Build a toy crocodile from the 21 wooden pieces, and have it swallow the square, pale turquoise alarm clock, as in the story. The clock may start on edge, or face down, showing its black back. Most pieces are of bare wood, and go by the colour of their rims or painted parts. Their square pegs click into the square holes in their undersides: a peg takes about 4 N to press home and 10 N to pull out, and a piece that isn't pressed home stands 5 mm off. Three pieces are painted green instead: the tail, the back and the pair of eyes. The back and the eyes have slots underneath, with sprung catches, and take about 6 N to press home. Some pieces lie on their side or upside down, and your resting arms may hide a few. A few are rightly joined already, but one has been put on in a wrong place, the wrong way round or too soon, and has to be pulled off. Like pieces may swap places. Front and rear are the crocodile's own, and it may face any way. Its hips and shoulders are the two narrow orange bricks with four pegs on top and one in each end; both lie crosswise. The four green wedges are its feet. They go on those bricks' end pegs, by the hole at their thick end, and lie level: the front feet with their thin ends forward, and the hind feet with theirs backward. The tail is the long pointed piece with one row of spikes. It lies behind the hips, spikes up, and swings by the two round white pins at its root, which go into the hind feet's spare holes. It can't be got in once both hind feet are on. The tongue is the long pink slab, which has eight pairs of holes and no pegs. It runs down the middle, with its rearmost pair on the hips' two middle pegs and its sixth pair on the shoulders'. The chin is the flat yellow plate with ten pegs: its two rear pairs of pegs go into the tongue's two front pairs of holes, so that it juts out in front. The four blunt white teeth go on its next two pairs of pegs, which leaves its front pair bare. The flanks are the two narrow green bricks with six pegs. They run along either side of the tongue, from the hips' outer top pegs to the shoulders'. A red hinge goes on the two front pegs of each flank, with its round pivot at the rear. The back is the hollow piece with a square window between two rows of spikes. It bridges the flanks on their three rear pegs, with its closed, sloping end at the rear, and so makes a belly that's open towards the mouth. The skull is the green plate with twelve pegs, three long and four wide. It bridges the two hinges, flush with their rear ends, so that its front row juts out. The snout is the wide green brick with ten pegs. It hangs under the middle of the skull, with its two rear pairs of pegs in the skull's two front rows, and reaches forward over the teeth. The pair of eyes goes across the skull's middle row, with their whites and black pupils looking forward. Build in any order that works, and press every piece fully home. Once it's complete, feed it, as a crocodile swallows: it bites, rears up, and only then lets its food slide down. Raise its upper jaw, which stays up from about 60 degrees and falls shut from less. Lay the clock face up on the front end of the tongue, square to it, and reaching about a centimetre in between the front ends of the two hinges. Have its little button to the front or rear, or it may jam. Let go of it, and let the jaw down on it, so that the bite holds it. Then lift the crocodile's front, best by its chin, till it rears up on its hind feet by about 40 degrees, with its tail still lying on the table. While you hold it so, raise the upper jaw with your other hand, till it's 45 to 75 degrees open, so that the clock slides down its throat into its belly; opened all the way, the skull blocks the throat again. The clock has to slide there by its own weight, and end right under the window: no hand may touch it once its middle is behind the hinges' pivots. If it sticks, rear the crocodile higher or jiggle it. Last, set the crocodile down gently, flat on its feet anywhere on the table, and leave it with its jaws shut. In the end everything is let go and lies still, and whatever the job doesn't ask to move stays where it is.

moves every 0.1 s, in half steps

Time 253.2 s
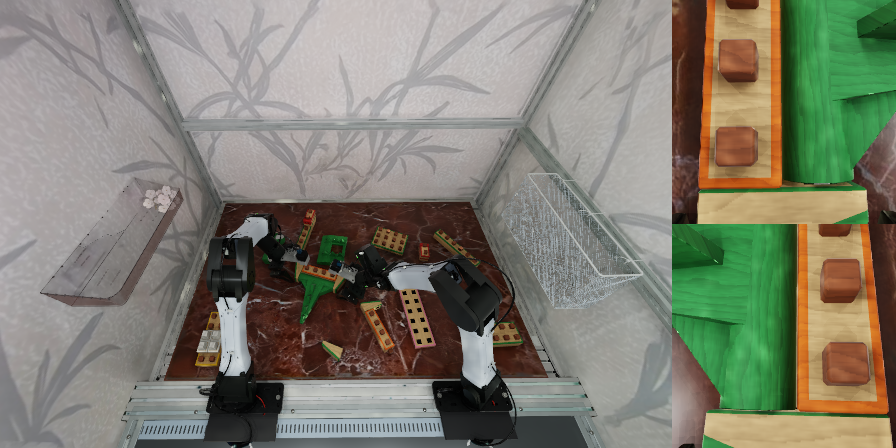C550 R500716363435573519529501596083 L463717376552584482469498405083

R500500500500500500500 L500500500500500500500
hold
hold
hold
R502492500 L498488501
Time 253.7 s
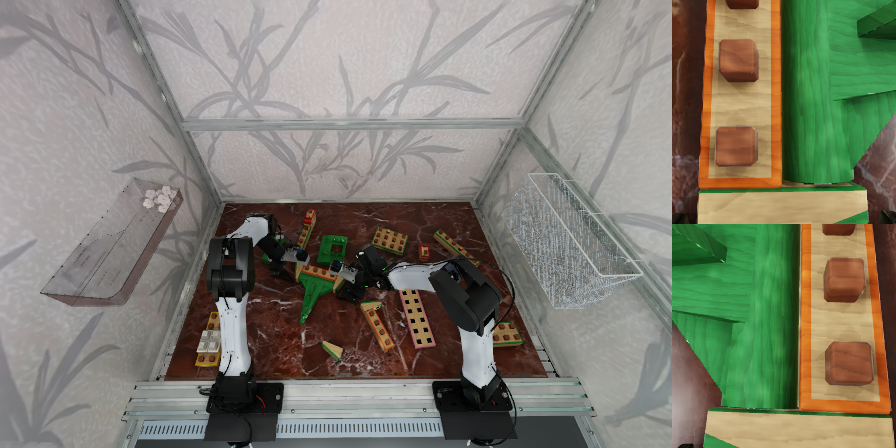C550 R500716363435574518528501596083 L463717376552584482469498405083

R504484501 L493476502
R513466497 L486454499490490506500
R520448493496502499500 L481436495483480510500
R526432488 L479438495468456523500
R525414490498502501500 L482450491455436534500
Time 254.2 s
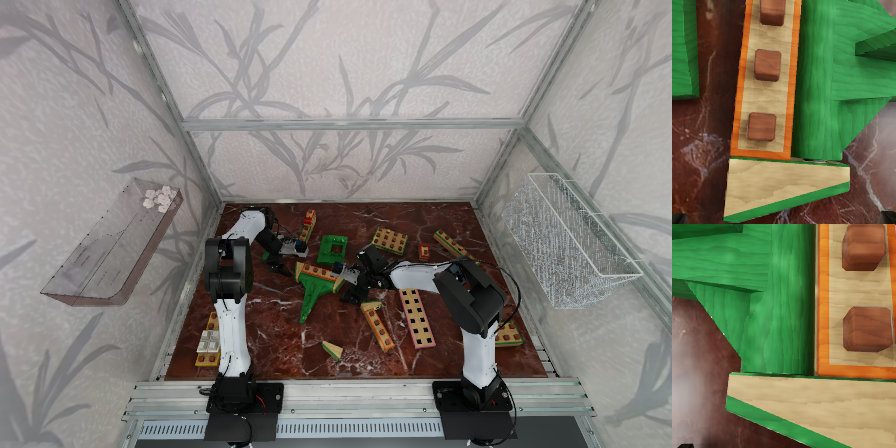C550 R504716360439578514528504596083 L460708377549585483481491402083

R511406507506502508500 L488470489448418543500
R495398521513502515500 L493482486445408548500
R479400534520502521500 L499486487449404549500
R471400542525502525500 L503484495455402549500
R468400548526502527500 L502486500463402549500
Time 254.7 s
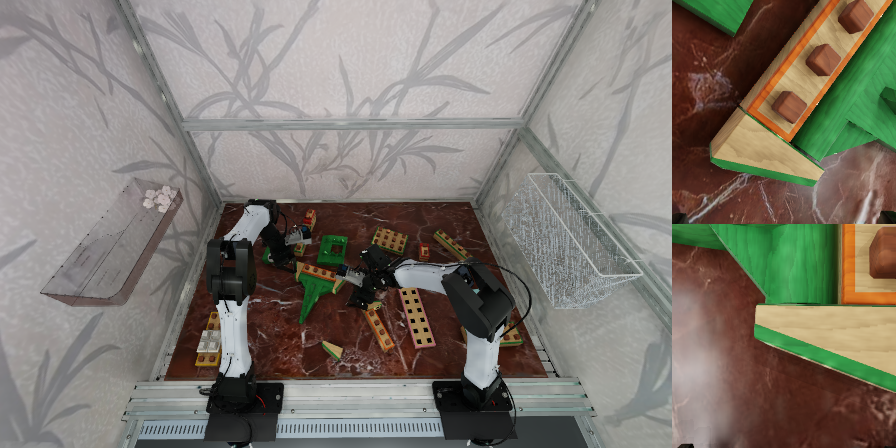C550 R508715356445583508529509595083 L460704376535591480539466414083

R466400547526502527500 L499488504470402548500
R466400547526502527500 L499492504475402545500
R465400549526502527500 L501496504479400544500
R464404547526500527500 L501496506483400543500
R465418541523500524500 L502500507487400544500
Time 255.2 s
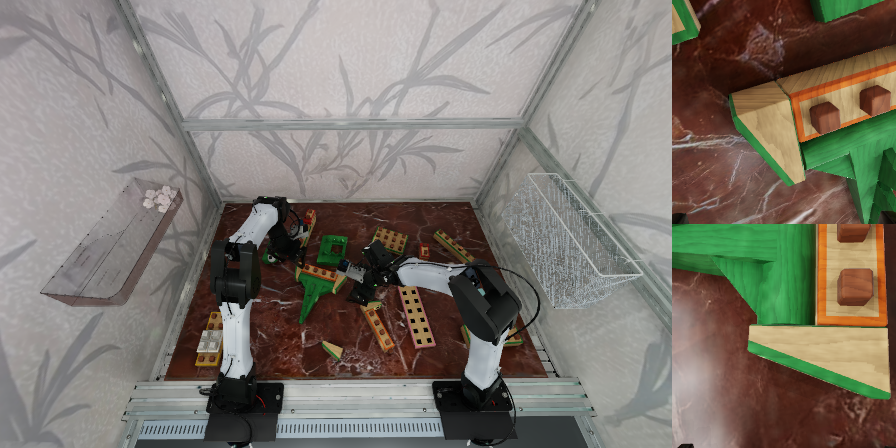C550 R507709359441580514529505595083 L461703375521596481586472458083

R468440531518498519500 L502502509492398543500
R477468517511498513500 L502504511496396542500
R488490507504498507500 L500504510501396539500
R494498501 L498504510505394538500
L498504510509394537500
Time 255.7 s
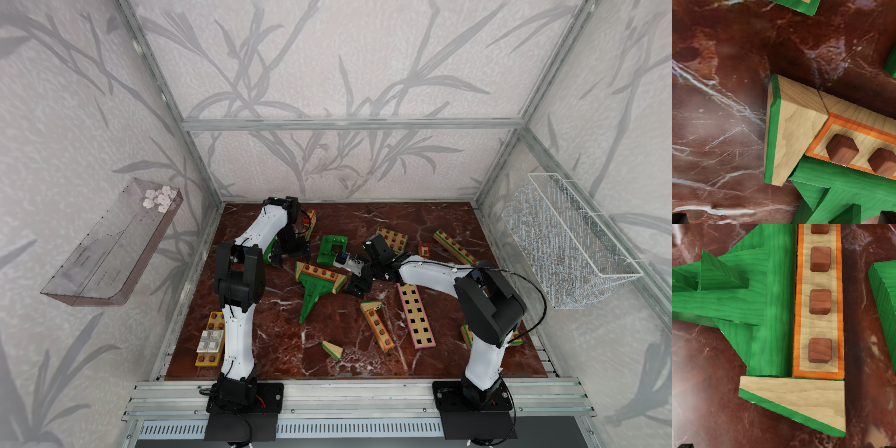C550 R504702362435574518528501596083 L463702375511598485599491511083

R500506498 L499504512512394536500
R502506499 L499504514517394533500
R502506499 L499504514519394531500
R503506497 L499504514522394530500
R502506499 L499502514526394527500
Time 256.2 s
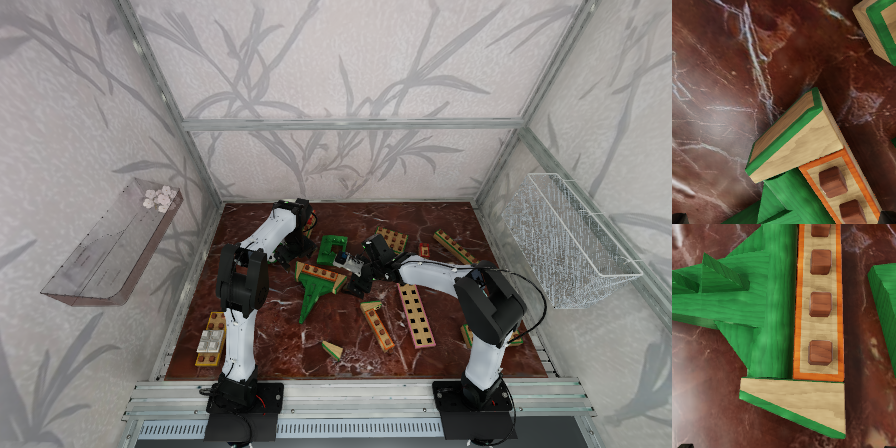C550 R504702362435574518528501596083 L465702375498600494570506571083

R502506499 L501504515529400524500
R502506499 L501504515530408522500
R502506499 L500514516527430517500
R502506499 L499524514521450513500
R502506499 L495530505512474511500
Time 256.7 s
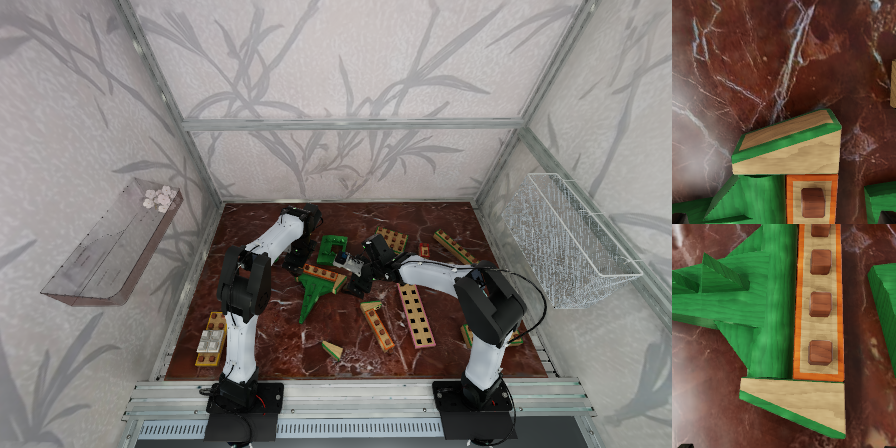C550 R504702362435574518528501596083 L467704375490600502532501595083

R502506499 L493528502506492510500
R502506499 L495518505504500509500
R502506499 L495512505504502509500
R502506499 L496508507504502509500
R502506499 L495508505504502509500
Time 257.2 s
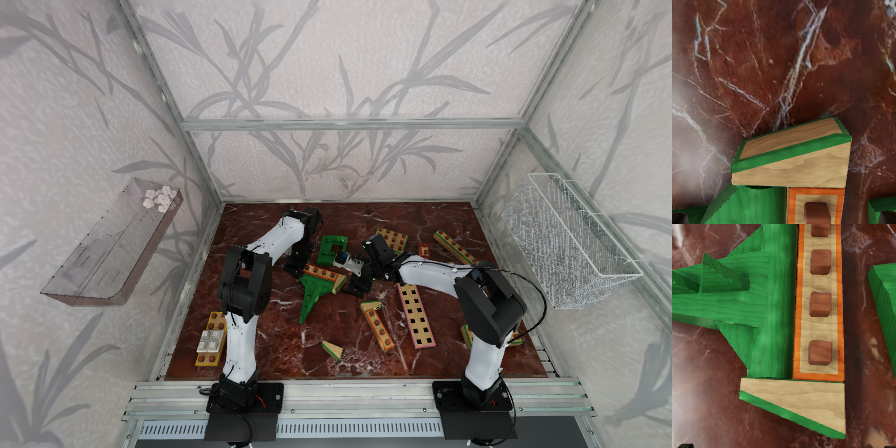C550 R504702362435574518528501596083 L466706374490599502529501596083

R502506499 L495508505504502509500
R502506499 L495508505502502509500
R502506499 L495506505502502507500
R500506498 L495506503
R500504498 L498506501
